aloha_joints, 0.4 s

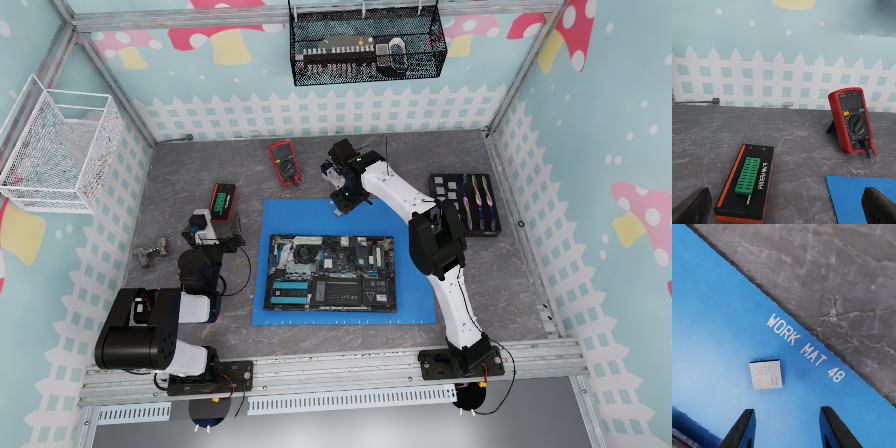R joints 29 134 116 -59 -2 -9, 443 -51 50, 18 14 -97, 63 -78 1, 42. L joints -3 88 12 74 1 -4, 368 284 138, 100 -7 -5, -7 -99 8, 94. Camera -95 10 948, 47 -3 -88, -6 -100 0
[-0.052, 1.531, 0.203, 1.283, 0.021, -0.076, 1.00, 0.507, 2.332, 2.028, -1.031, -0.035, -0.164, 0.45]

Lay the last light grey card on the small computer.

[-0.052, 1.531, 0.203, 1.283, 0.021, -0.076, 1.00, 0.531, 2.380, 2.025, -0.976, -0.051, -0.215, 0.46]
